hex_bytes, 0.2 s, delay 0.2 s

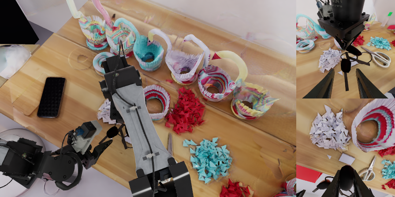R -55 671 238, 1 100 2, 100 -1 1, 29. L -132 656 175, 68 44 58, 65 -1 -76, 52. Camera 778, 0 91 41, 100 0 0

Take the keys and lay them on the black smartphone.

800800800800800800D797FD8018457F97FC7FC751
